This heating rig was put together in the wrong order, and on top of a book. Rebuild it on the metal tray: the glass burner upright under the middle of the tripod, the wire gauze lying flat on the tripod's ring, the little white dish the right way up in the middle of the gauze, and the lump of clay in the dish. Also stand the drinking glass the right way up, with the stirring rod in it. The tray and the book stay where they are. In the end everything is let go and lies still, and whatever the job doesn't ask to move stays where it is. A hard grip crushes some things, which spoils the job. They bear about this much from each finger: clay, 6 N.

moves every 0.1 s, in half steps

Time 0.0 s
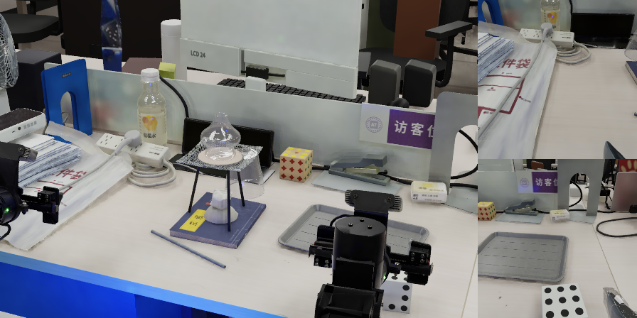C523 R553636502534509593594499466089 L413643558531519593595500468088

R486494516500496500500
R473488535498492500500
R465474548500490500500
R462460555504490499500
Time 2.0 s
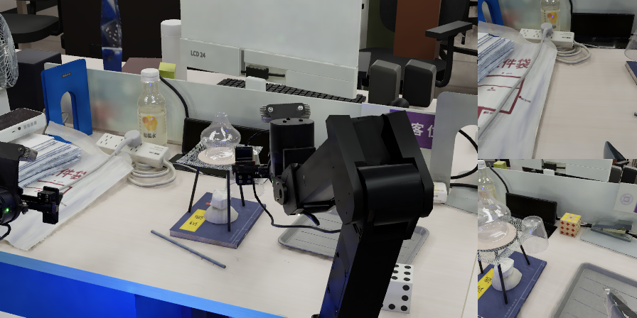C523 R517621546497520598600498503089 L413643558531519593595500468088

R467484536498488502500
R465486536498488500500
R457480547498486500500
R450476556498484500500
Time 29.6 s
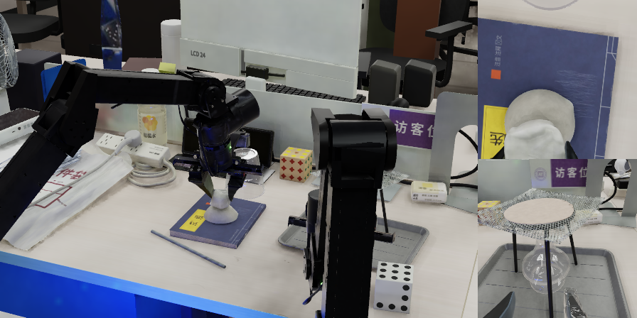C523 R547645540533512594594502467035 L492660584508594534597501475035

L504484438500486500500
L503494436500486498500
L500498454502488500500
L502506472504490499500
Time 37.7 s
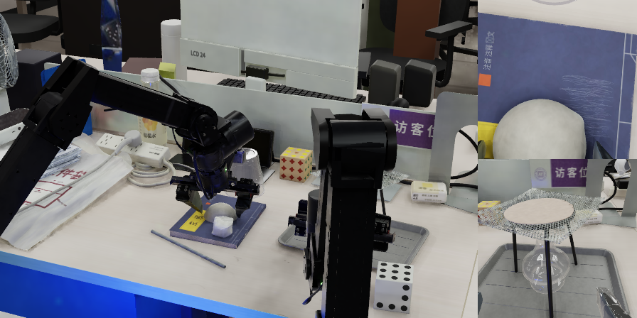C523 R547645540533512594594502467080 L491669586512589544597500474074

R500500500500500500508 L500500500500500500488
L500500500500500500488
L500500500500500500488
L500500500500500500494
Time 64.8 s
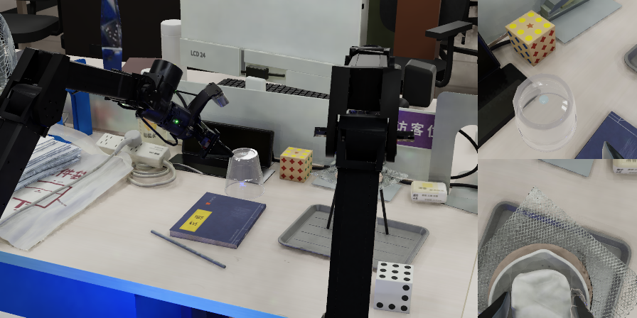C523 R555635568508586551599499486042 L494647618577557529535500406087

R497466490 L536528517
R498460486 L542534518
R498470488 L535526511
R498476486 L523520507
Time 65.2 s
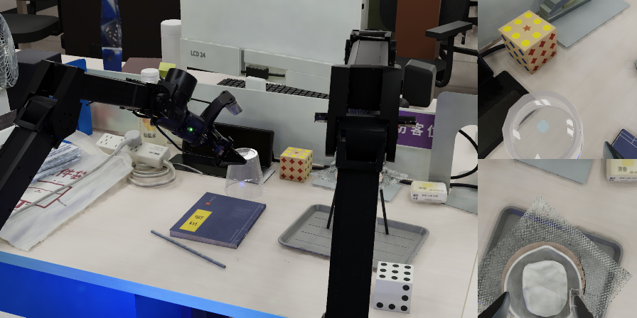C523 R555628567508585551599499486042 L501652621577557529535501406087

R498478484 L519516509
R498476484 L515516508
R498478486 L514516504
R500484488 L512512502
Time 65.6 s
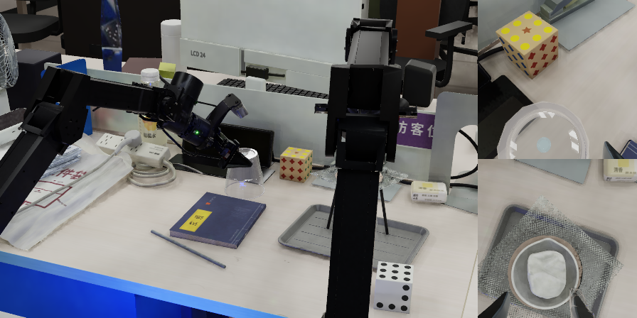C523 R555623565508585551599499486042 L504654622577557529535501406087

R499488490 L508510501
R499490490 L506510501
R499488490 L506508503
R499486490 L506508503
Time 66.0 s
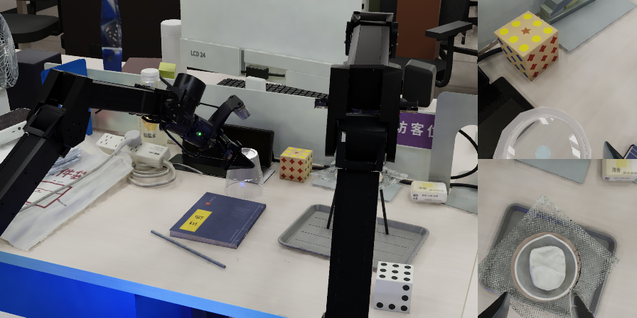C523 R554620564508586551599499486042 L505655623577556529535501406087

R499490490 L504506501
R501498492 L502506498
R501502496 L502504498
R501504496 L502504500
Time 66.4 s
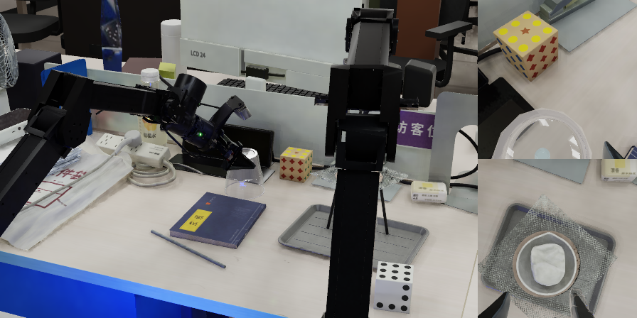C523 R554619563508586551599499486042 L505655623577557529535501406087

R501504496 L502504500
R501502496 L500504500
R500502498
R502502498
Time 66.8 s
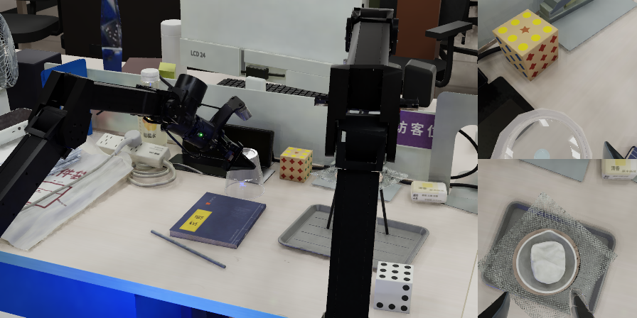C523 R554619563508586551599499486042 L505655623577557529535500406087

hold
hold
hold
hold
R500502500500500500540 L500500500500500500460
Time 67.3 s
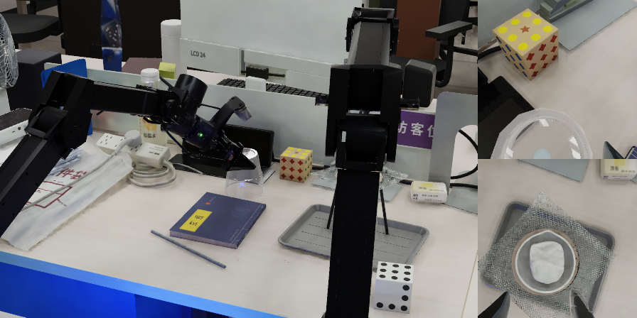C523 R554619562508586550599499486049 L505656623577557529535500407080

R500502500500500500540 L500500500500500500460
R500502502500500500531 L500500500500500500460
R500498502502500500512 L500500500500500500460
L500500500500502500460
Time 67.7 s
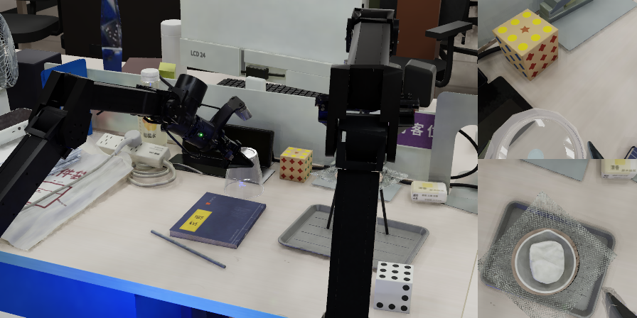C523 R554620562508586550599499486087 L505656623577557529536500407064

L500500500500500500460
hold
hold
R491498505505504505500 L500486500
R485498510509508507500 L500472500
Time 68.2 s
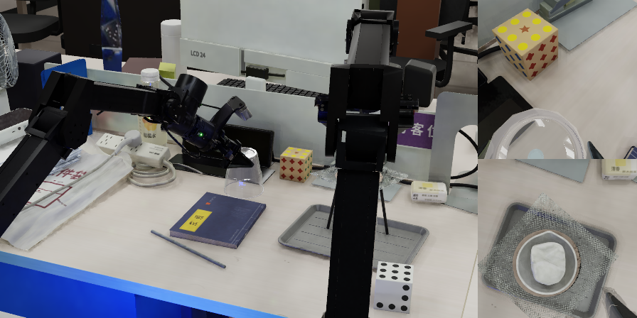C523 R554620563508585552599500485087 L505655622576558529536500407064

R473496521518514513500 L502456498495500495490
R464494525524520517500 L505446497489500490490
R459490531528524520500 L507454491478498483490
R459488535530526520500 L508470487470498480490
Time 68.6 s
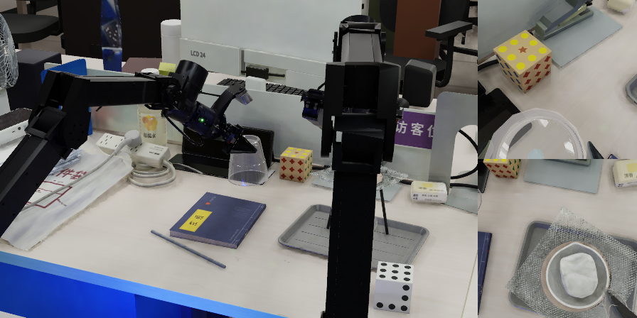C523 R547620567506578562596513475087 L507648621580555525536490407064

R461488535532526520500 L508482489465496477490
R463488535532528520500 L507482491463496477490
R465486536532528520500 L510480489463496475490
R465488534532528520500 L512478487463496473490
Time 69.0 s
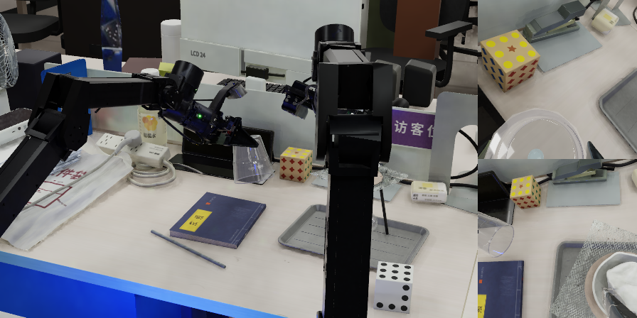C523 R538619572507567574588531465087 L508646620586549516537464414064

R465486534532528518500 L512478489465496473490
R465484534532528518500 L512476489465496473490
R465484534532528520500 L511474491465496473490
R467486532532528520500 L510472489465496473490
